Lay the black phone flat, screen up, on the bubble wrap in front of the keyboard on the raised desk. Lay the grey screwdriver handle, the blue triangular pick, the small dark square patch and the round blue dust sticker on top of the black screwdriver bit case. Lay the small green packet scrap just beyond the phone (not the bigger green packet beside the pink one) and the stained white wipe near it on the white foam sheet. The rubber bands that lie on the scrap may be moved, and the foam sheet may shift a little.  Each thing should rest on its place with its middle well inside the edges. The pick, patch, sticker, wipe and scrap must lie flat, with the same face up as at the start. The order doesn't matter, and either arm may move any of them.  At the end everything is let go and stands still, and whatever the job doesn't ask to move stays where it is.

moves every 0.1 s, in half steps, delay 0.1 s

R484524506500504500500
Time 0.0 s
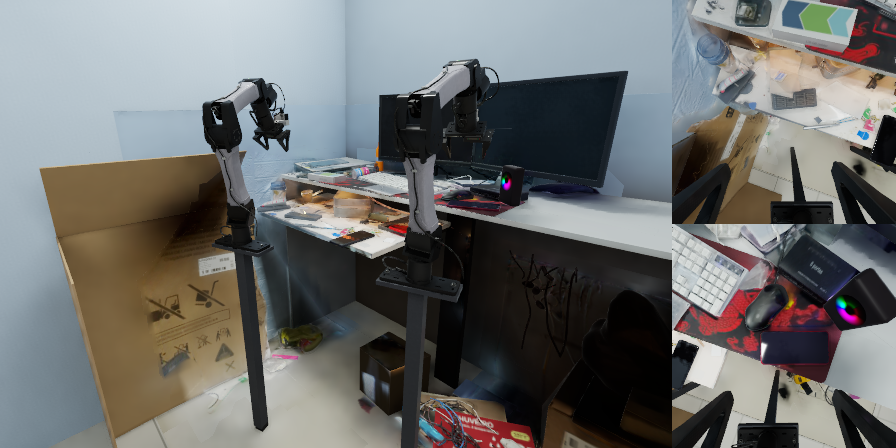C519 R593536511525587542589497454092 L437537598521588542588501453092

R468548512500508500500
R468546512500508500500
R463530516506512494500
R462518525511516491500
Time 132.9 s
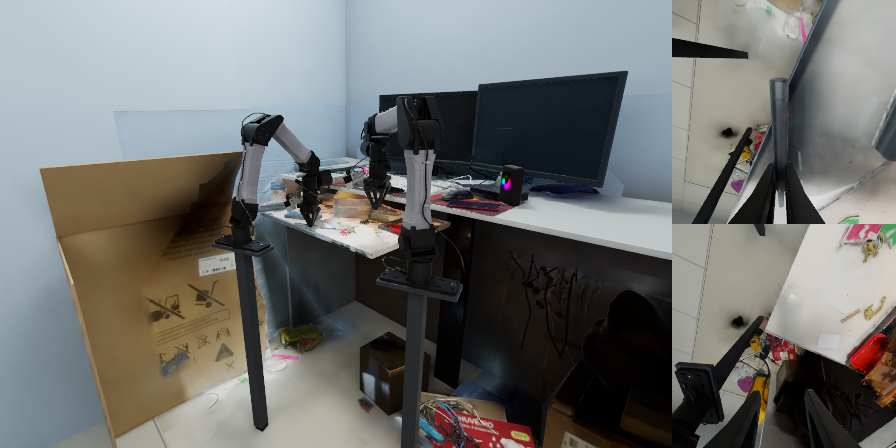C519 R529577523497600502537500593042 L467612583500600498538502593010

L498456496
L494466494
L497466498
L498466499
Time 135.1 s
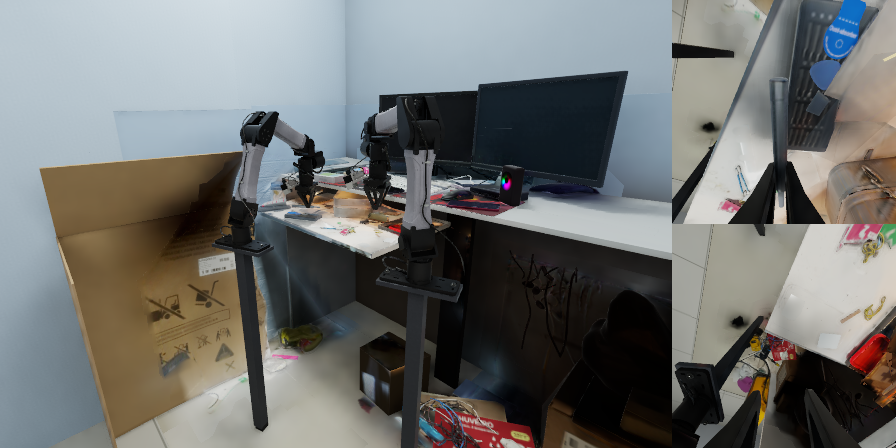C519 R529577523497600502537500593042 L463598605504600504526495596010

L491544525495498504491
L489550527495496504491
L490548529
L495538528
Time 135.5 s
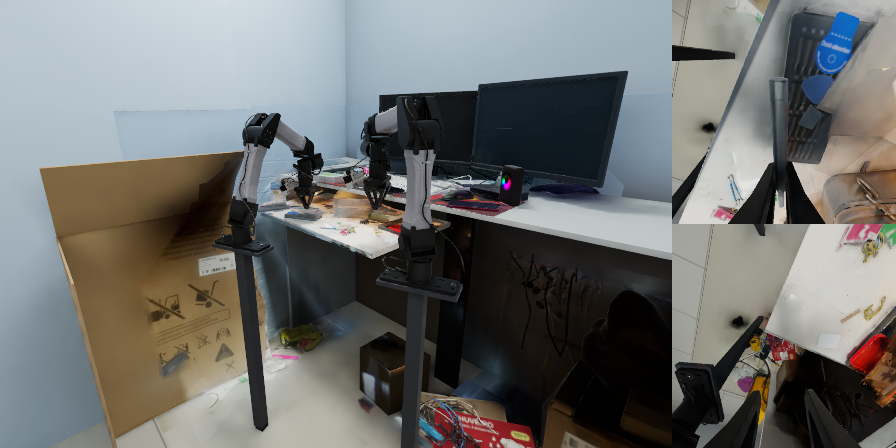C519 R529577523497600502537500593042 L461602607503600501524499597010

L502536526
L504538522
L505542521
L503548517
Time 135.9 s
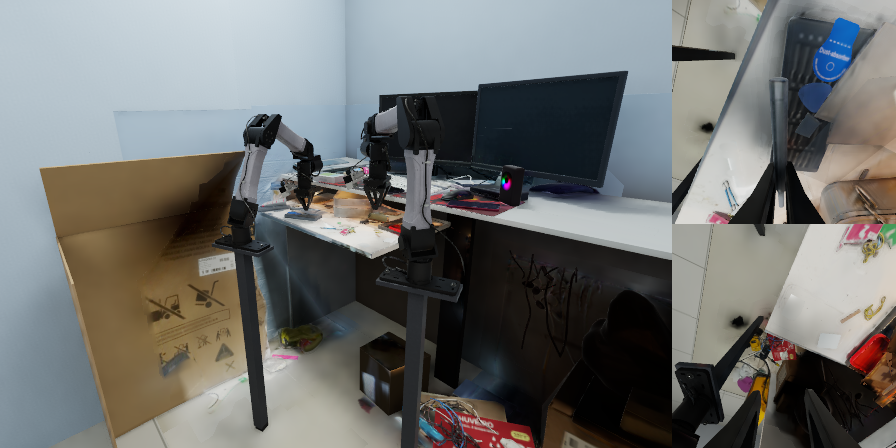C519 R529577523497600502537500593042 L461603609503600502524497597010

L501552513
L499548512
L496544507
L495542504
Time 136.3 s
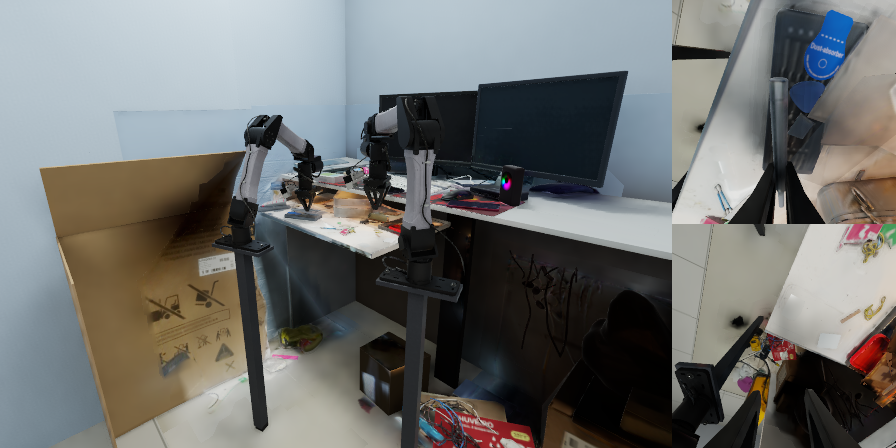C519 R529577523497600502537500593042 L462604611504600503524496597010

L493542503
L494542501
L494542501
L494534501
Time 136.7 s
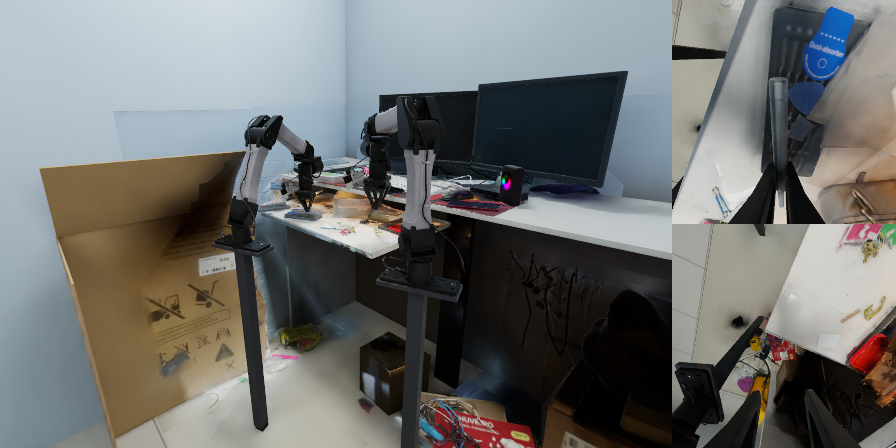C519 R529577523497600502537500593042 L462606611504600503524496597010

L496520502
L499504504
hold
hold
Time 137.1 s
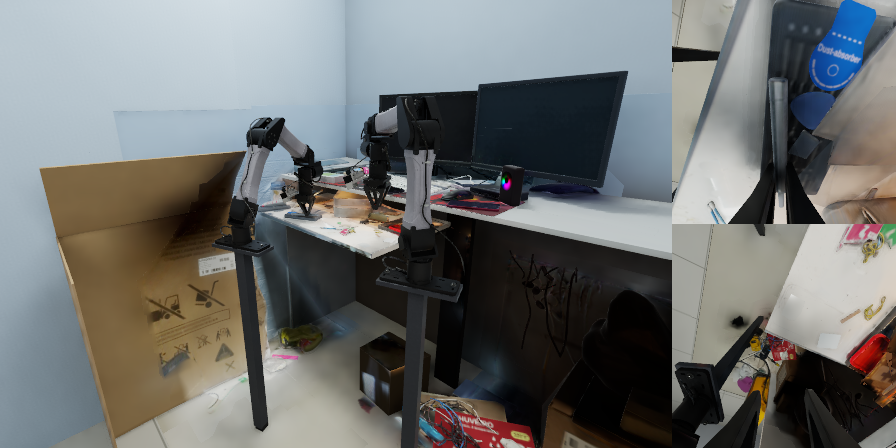C519 R529577523497600502537500593042 L461609611503600502525498597010

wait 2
L498500499500498500514
L498500499500498500508
L498500499500498500506
hold
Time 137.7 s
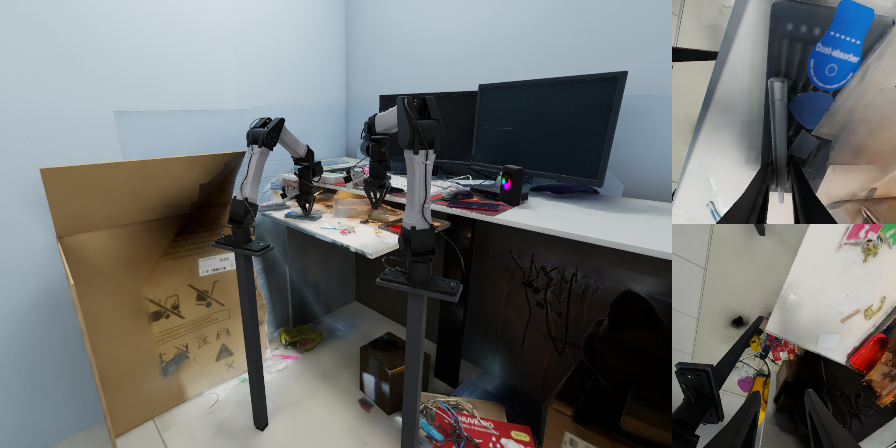C519 R529577523497600502537500593042 L461609611503600502525498597018

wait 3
L500480500
L502462501
L497432501500514500500
L493404500500528500500
L485386497500540500500
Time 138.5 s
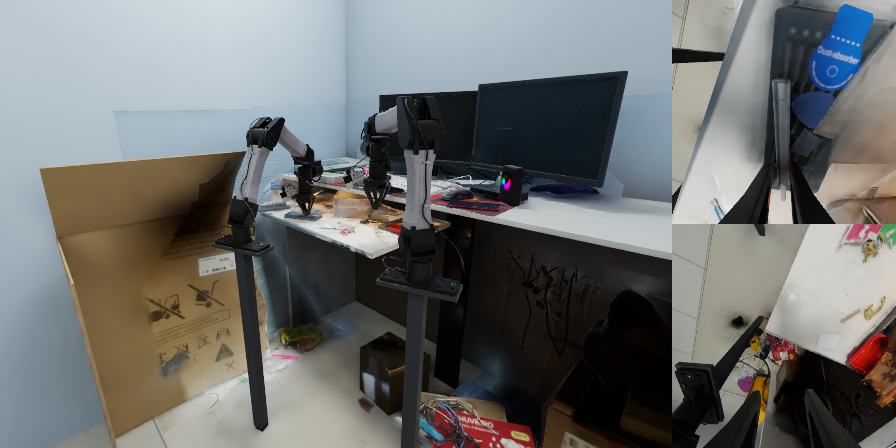C519 R529577523497600502537500593042 L461608611502600501526499596018

L475378488498548499500
L466380479497552501500
L462386474497554501500
L463398473496554502500
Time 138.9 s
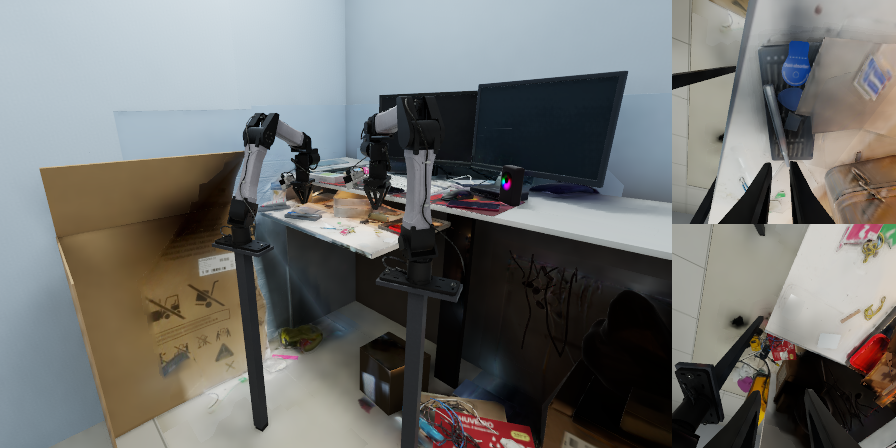C519 R529577523497600502537500593042 L457593612502600500547499588018

L466406472496556502500
L473418475497556501500
L480426477497556501500
L486438481500542500500
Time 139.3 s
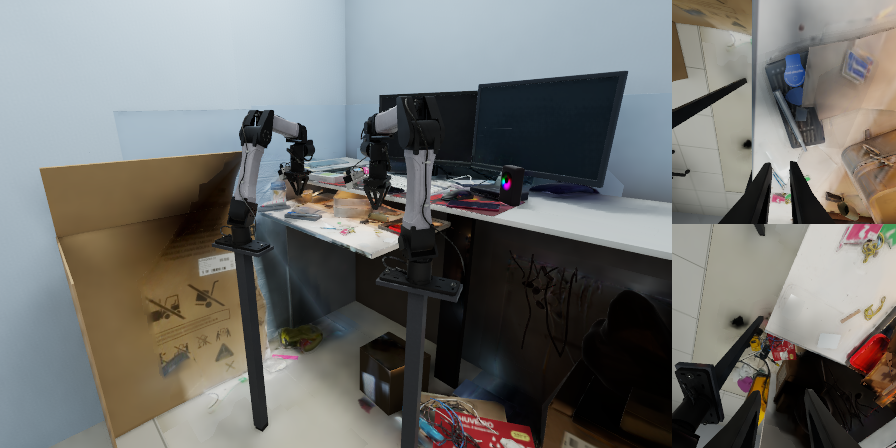C519 R529577523497600502537500593042 L453585611500600497567502574018

L493450486501528498500
L494458487504516498500
L497460491504510498500
L498460492505508496500
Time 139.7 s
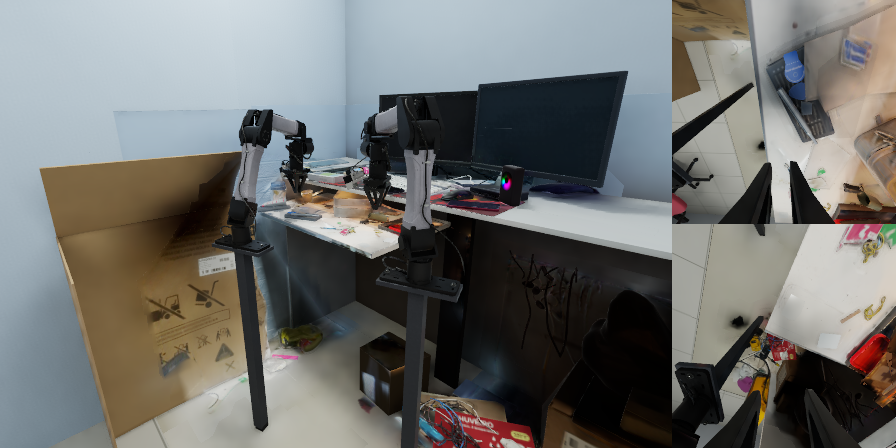C519 R529577523497600502537500593042 L452584610499600495574504567018

L498460492505506496500
L499464494505504496500
L499476497
L501492498
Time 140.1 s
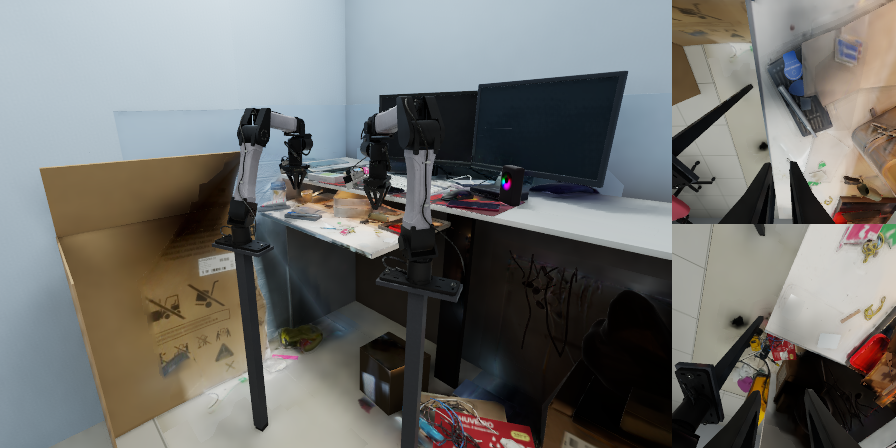C519 R529577523497600502537500593042 L452578609501600498576501565018

hold
L502506501
L501506503
L501506503
L501506503
L501506503
L501506503
L501504503
L501504503
L501504503
L502504501
L502504501
L502504501
L502504501
L502504501
L502504501
L502504501
hold
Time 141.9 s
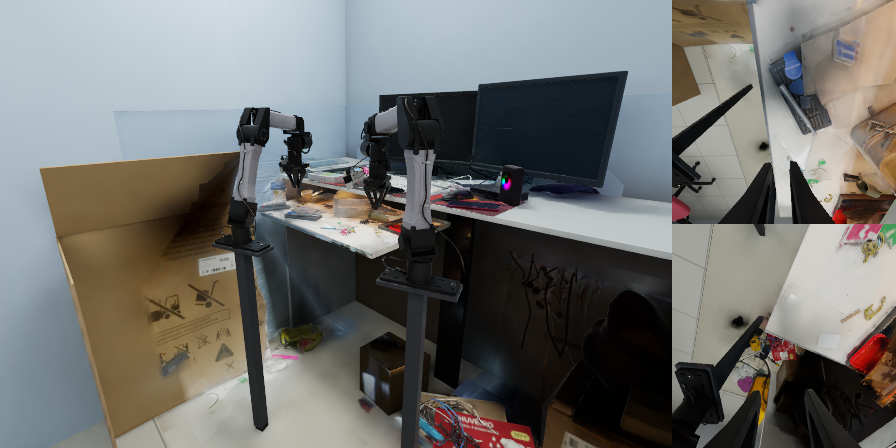C519 R529577523497600502537500593042 L451578609500600497576501565018

hold
hold
hold
hold
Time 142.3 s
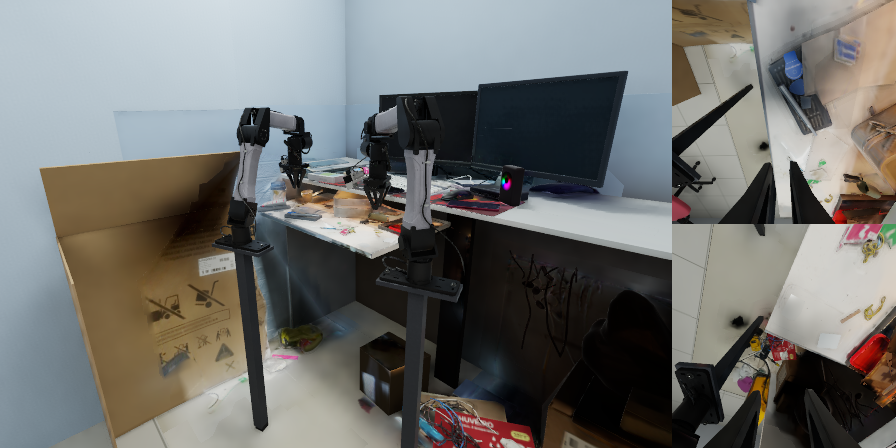C519 R529577523497600502537500593042 L451578609500600497576501565018

hold
hold
hold
hold
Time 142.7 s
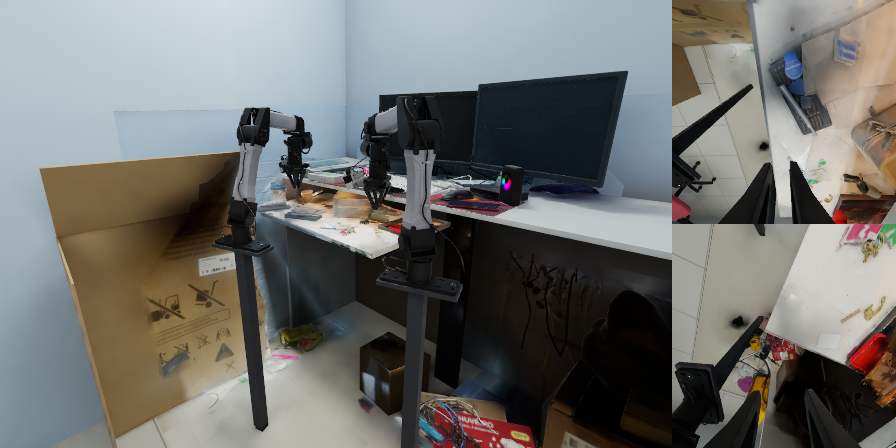C519 R529577523497600502537500593042 L452578609500600497576501565018

done
